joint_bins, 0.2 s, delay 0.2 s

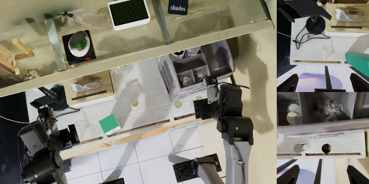R joints -15 68 80 -74 -5 -12, 258 -270 215, 47 -2 -88, -3 -100 0, 82. L joints 13 77 98 -85 6 10, 271 268 260, 45 2 -89, 3 -100 0, 92. Camera 161 15 1096, 21 -5 -98, -24 -97 0

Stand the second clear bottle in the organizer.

120 99 82 168 120 131 177 128 128 128 128 128 128 255
